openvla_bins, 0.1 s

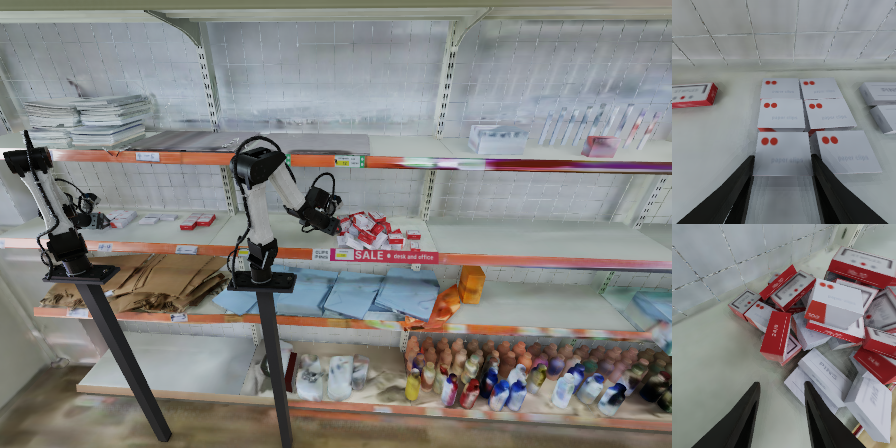R -4 16 1221, 49 27 83, 77 32 -56, 45. L -1013 -7 1325, 7 9 99, 100 3 -7, 56. Camera 666, 0 -87 -49

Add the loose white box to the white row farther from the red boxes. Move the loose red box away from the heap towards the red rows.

128 128 128 128 128 128 120 128 124 126 129 127 130 152
